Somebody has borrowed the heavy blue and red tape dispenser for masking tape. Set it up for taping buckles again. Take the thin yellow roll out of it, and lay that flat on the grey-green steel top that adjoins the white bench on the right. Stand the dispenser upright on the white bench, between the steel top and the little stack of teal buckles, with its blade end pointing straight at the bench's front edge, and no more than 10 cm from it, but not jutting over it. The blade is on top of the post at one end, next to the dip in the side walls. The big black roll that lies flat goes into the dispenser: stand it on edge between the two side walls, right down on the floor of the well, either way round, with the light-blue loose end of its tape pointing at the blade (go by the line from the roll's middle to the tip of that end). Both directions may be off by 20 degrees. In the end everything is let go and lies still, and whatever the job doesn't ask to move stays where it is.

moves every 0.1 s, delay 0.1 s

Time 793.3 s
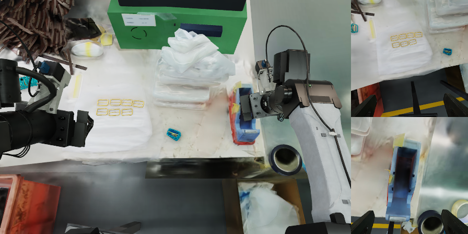C567 R560643317507591540598486516092 L441611298507587549599502483091

R528517465502483478500
R527518464501483478500
R526521464500483478500
R526527463500483479460
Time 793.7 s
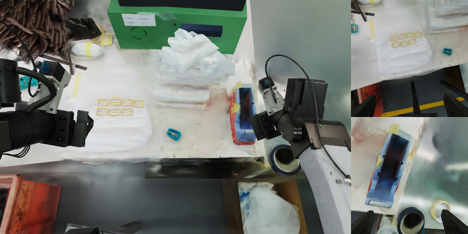C567 R567641307516582555589464528092 L441611298507587549599502483091

R525532461500483479460
R524540459499483479479
R521544458499483480500
R513542468494487486500
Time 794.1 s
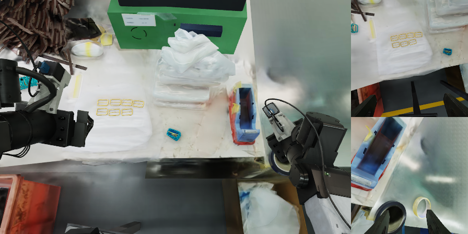C567 R576643297523569568574442534051 L441611298507587549599502483091

R510543469494486488500
R512543469498485487500
R508542471496488490500
R506544469495486490500
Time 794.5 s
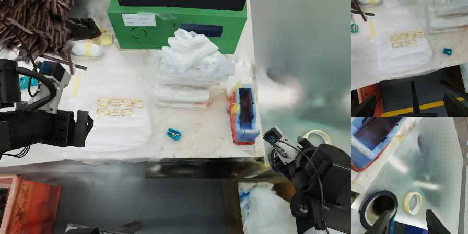C567 R582648288525561575559429537051 L441611298507587549599502483091

R508545469498484490500
R505543471496487492500
R501544471496485492500
R503543470499483491500
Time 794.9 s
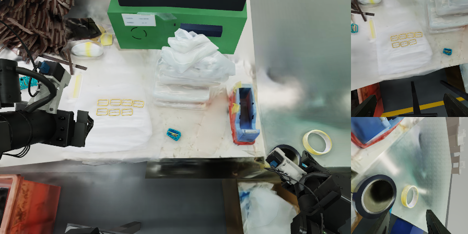C567 R587653280525553581545419539051 L441611298507587549599502483091

R501542473497486494500
R495545476497483494500
R494543479500482493500
R492544480497485497500
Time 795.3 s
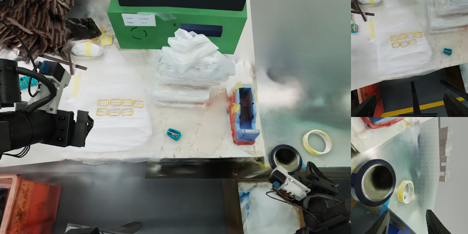C567 R593658273523543587528411536051 L441611298507587549599502483091

R485549485496484499500
R485544490498485498500
R485548490497487500500
R483547490496489502500
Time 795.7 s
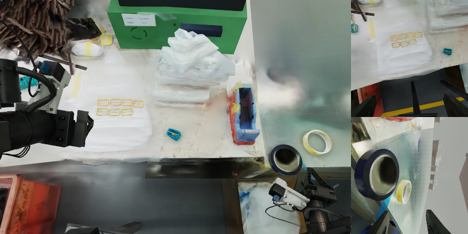C567 R595664271517536592511407534051 L441611298507587549599502483091

R483542491496491504500
R483539491495493505500
R484536491495494506500
R485535491495495506500
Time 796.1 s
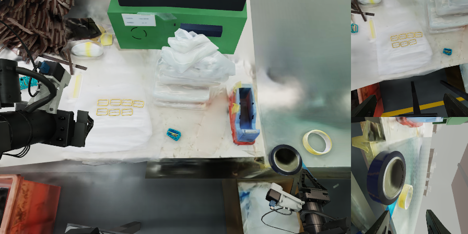C567 R595669271510532594501405532051 L441611298507587549599502483091

R485534491495496506500
R484534490495496507500
R485531490494497508500
R485528490494498509500
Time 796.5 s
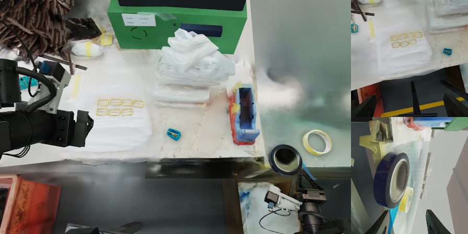C567 R595672271507530595497405530051 L441611298507587549599502483091

R486523491494499508500
R487523490494500509500
R488523490494501509500
R488523490494501509500
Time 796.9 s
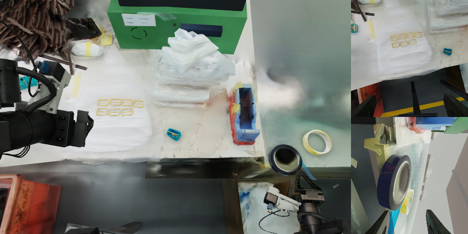C567 R594673271506530595497405530051 L441611298507587549599502483091

R490518493495501507500
R495510496497501504500
R498505498498501502500
R499503499
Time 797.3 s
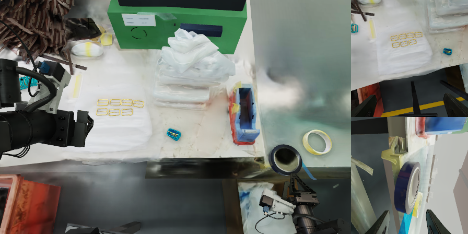C567 R591678269504534594503406534051 L441611298507587549599502483091

R500502499
hold
hold
hold
hold
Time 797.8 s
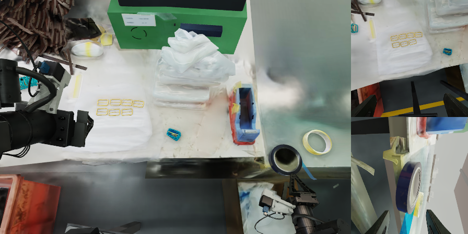C567 R591678269504535594503406535051 L441611298507587549599502483091

hold
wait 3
R500501503
R500502504
R502505508
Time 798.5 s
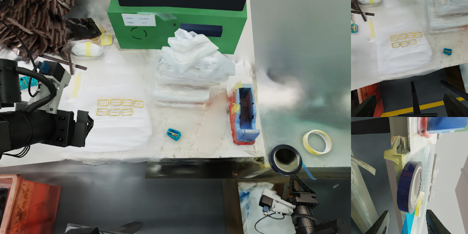C567 R592678269505535593504406535051 L441611298507587549599502483091

R501507513
R501508517
R505506520
R507504521
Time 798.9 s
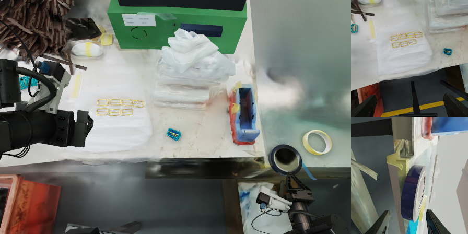C567 R590681272504536593505407536051 L441611298507587549599502483091

R508503521
R507502517
R507501514
R506499510
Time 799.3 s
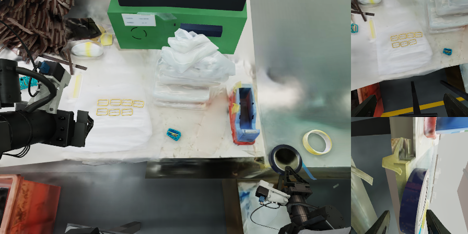C567 R591683276504537593505407537051 L441611298507587549599502483091

R505498509
R505497508502500498460
R504497507502499498460
R504497507502499498472
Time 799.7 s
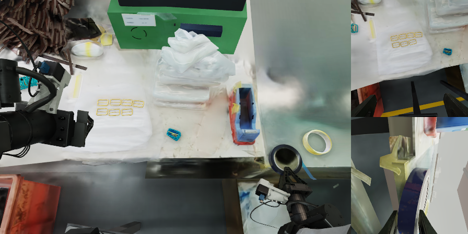C567 R592682277505535593504406535027 L441611298507587549599502483091

R502504503499500501477
R502504502499500501477
R501504501499500501477
R500504500
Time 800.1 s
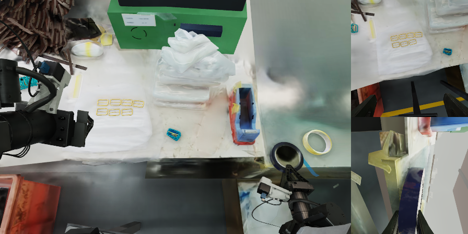C567 R593681279504533594503406533024 L441611298507587549599502483091

R500504500
R499501499
R499497498
R499488499
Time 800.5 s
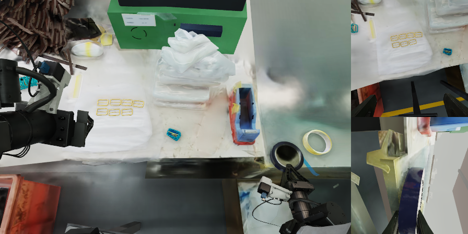C567 R593681279504533594503406533024 L441611298507587549599502483091

R499480498
R500471502
R500464507502501497490
R502459514504500496490
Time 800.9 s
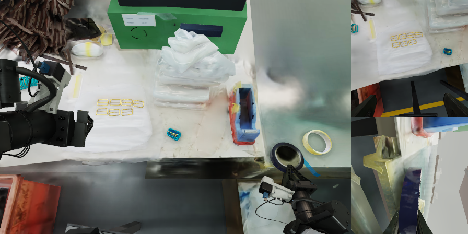C567 R592678278503538592507408538021 L441611298507587549599502483091

R503455519505500495480
R504460518505501495482
R506458519508500493482
R507466514508500494482
